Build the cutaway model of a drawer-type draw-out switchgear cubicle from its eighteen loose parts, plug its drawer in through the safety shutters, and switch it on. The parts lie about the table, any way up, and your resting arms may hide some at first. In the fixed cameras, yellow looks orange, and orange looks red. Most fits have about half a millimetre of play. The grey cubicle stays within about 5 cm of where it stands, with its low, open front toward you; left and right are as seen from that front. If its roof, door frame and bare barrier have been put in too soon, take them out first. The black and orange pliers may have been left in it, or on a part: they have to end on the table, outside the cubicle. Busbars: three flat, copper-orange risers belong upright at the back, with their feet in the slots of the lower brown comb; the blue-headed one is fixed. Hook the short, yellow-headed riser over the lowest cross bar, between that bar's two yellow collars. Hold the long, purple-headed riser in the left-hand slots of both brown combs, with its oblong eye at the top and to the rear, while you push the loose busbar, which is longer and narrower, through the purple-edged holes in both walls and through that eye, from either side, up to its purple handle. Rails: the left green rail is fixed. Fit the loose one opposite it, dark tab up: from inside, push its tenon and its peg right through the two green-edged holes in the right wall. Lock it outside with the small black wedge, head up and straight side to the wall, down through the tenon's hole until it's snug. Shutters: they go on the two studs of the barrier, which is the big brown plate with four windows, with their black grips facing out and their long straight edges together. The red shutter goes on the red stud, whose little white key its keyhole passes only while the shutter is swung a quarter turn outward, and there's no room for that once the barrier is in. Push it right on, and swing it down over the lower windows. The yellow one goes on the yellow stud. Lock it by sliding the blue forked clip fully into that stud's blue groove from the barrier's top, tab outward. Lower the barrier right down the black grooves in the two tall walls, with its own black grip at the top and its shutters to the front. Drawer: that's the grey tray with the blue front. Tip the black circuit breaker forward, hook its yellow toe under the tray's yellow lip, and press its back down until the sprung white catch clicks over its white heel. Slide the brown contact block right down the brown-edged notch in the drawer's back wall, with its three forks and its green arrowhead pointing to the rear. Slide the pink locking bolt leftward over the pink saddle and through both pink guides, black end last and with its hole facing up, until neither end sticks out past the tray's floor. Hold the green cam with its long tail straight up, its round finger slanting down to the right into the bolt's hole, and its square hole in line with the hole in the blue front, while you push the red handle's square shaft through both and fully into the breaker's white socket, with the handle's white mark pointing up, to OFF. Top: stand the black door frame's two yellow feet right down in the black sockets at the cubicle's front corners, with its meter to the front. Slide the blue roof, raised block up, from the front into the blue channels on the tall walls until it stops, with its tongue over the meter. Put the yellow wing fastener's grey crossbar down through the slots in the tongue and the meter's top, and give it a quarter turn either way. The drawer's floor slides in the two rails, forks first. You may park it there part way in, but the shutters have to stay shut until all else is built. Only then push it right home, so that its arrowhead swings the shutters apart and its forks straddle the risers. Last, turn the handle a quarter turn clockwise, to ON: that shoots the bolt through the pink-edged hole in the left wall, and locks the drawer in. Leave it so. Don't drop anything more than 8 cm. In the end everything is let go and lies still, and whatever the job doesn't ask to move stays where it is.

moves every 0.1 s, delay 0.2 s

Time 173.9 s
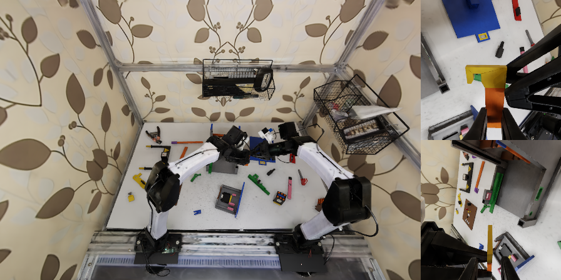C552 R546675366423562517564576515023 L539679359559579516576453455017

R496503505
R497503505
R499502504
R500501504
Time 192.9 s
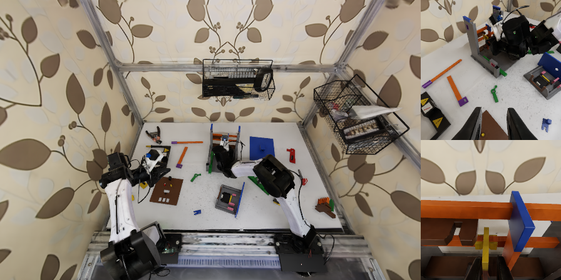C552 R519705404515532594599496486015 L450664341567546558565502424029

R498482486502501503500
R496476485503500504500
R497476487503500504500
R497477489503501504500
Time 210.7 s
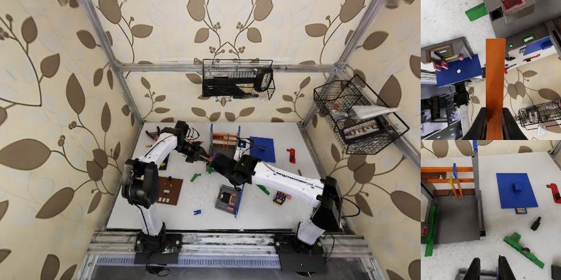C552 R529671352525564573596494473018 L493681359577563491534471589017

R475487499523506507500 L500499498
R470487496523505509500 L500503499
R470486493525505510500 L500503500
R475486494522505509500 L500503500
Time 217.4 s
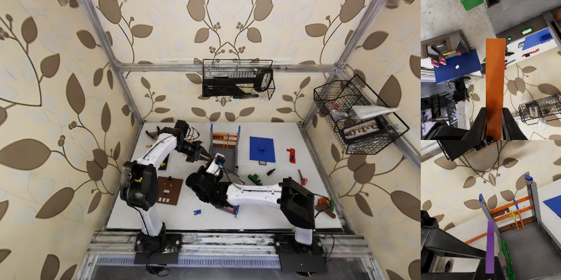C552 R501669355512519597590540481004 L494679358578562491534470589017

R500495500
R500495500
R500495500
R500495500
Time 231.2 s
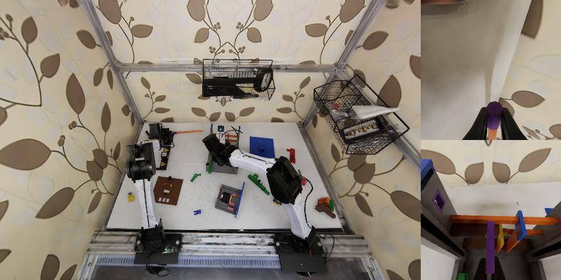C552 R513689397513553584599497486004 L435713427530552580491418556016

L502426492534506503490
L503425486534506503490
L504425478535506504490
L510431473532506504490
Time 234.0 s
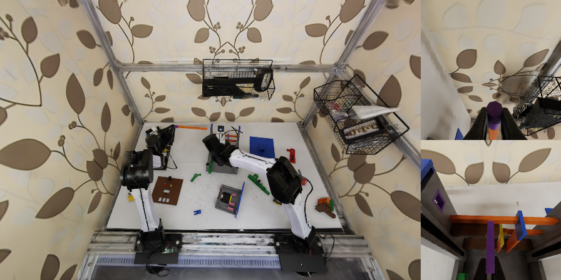C552 R513689397513553584599497486004 L444685415537501593499400502016

L500503500
L500503500
L500503500
L500503500
L500503500
L500503500
L500502500
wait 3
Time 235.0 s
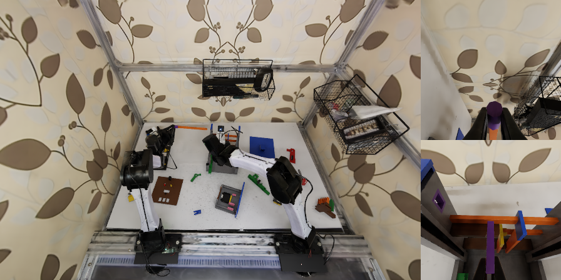C552 R513689397513553584599497486004 L444685415537502593499400503016

hold
R500501501
R500502503
R500502505
R501502508
R501501511
R500499513
R499496512
R498496510
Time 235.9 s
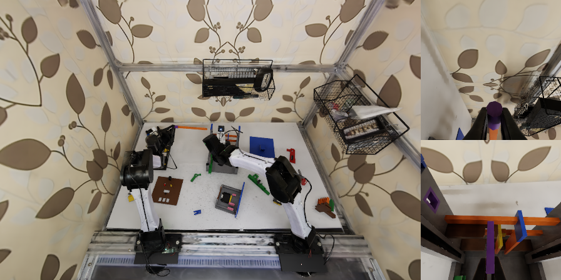C552 R514690399515553583599496485004 L444685415537502593499400503016

R498497508
R497498507
R498498506
R498498505
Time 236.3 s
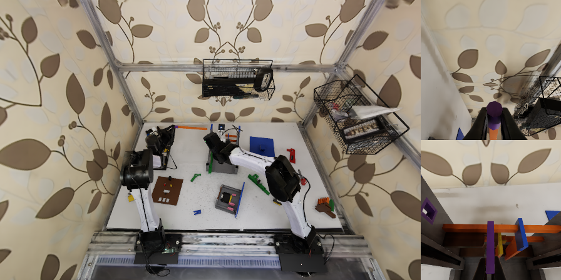C552 R514690400514553583599497485004 L444685415537502593499400503016

R498498505
R498498505
R498498505
R499498504
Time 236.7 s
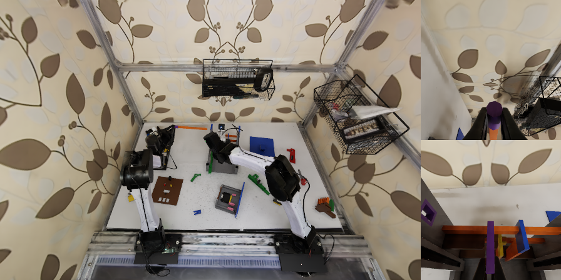C552 R513690401514553584599497485004 L444685415537502593499400503016

R499499503
R499500502
R500501502
hold
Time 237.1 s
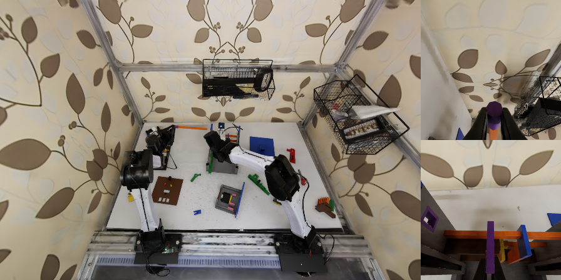C552 R513689402513553584599497486004 L444685415537502593499400503016

R501500502
hold
hold
R500500502
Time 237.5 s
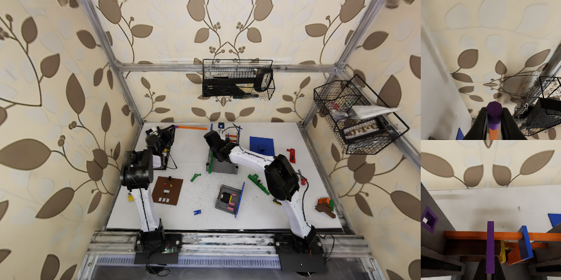C552 R513689403513553584599497486004 L444685415537502593499400503016

hold
R501500504
R502500507
R501499508
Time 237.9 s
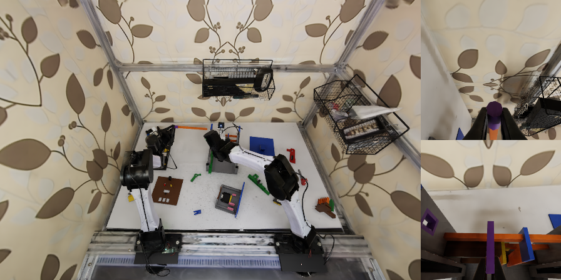C552 R513689403513553584599497486004 L444685415537502593499400503016

R502499508
R500500500
R500500500500500500496
hold
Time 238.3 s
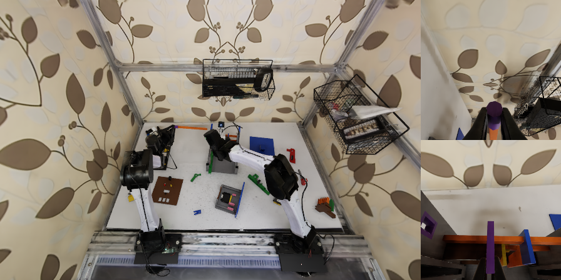C552 R513689404513554583599497486005 L444685415537502593499400503016

hold
R502499503501501500496
R504498505502502500496
R504497505502502500496
R504497508503502500496
R505496511503502500496
R506496512503502500496
R503497510
R501498508502501500496
R500499506
R500499506
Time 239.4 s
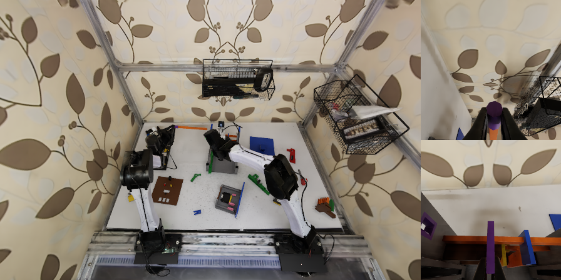C552 R513689404513555583599497486004 L444685415537502593499400503016

R501499506
R501499506
R501499506
R500499506
R500499506
R501499506
R501499506
R503498507
R506497507504502500496
R506497507504502500496
R508496510504502500496
R509495513504503500496
R510494515505503501496
R510494515505503501496
R508496513504502500496
R506497510504502500496
R503499504502501499496
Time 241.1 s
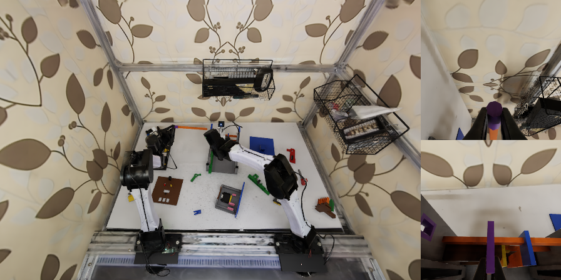C552 R513689405513554583599498486004 L444685415537502593499400503016

R501500500500500499496
hold
hold
hold
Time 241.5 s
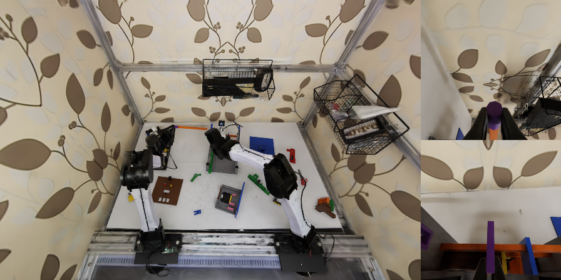C552 R513689406513554583599498486005 L444685415537502593499400503016

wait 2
L502502500502499501490
L503504500504498502490
L505504500504498502490
L507504500503499502490
L509503500
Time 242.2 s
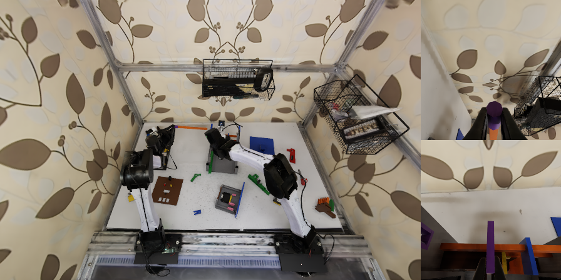C552 R513689406513554583599498486005 L444685414536500593499400501016

L509501500
L507502500
L505502500
L503501500
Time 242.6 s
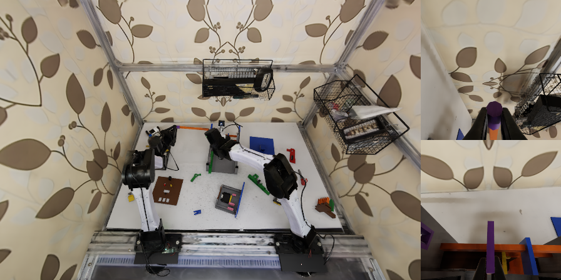C552 R513689406513554583599498486005 L447686414537500593500400500016

L502501500
L502501500
L502501500
L502501500
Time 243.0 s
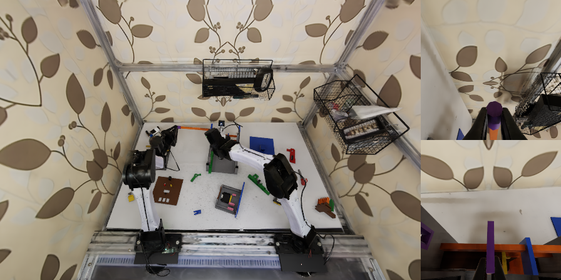C552 R513689406513554583599498486005 L447686414537500593500400500016

L503501500
L503501500
L502501500
L501502500
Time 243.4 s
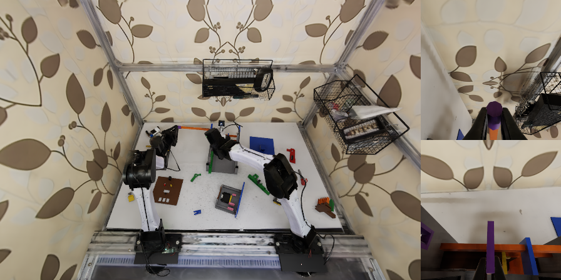C552 R513689406513554583599498486004 L448685414536499593501400499016

L501502500
L501502500
L502502500
L502502500
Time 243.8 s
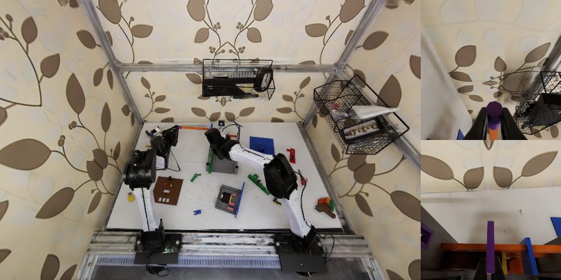C552 R513689406513554583599498486004 L448685414536499593501400499016

L502502500
L501502500
L504502500
L506502499
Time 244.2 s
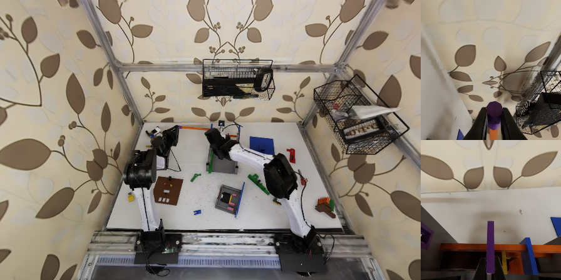C552 R513689406513554583599498486004 L449685414536499593501400499016

L508502499
L509501499
L511501500
L513501500
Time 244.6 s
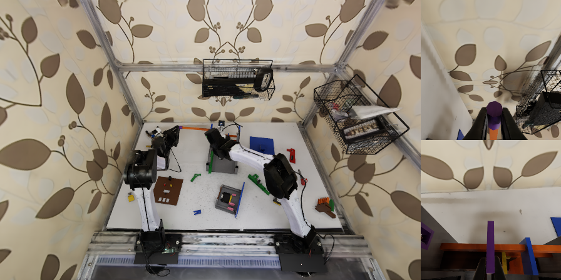C552 R513689406513554583599498486004 L450686414536499593501400499016

L515501500
L500500500500500500490
L500500500
R499501499
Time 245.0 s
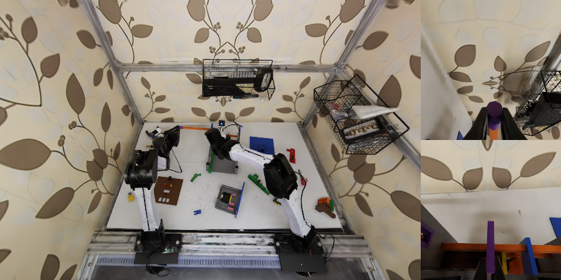C552 R514689406514553584599497486004 L450686414534499594501400498016

hold
L504500501499502500490
L507500502499504500490
L509501503498505500490
L510501503498505500490
L512501502498506500490
L515501501498506500490
L518501501498507500490
L519501501498507500490
L522501500498507500490
L524500500498506500490
L525500500498506500490
L526500500498505500490
R499501499 L527500500498504500490
R498501498 L527500500498504500490
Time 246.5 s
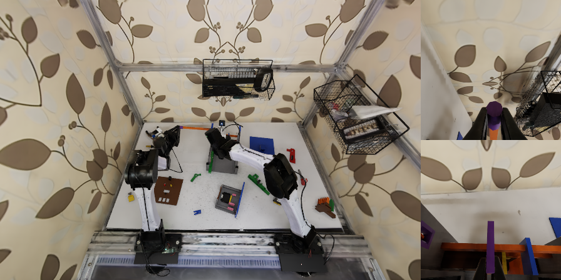C552 R514689406514553584599497485004 L451686414533499594501400498016

R497501498 L528500499498504500490
R498501498 L530500498498505500490
R497501498 L500500500500500500490
R496502498 L500500500
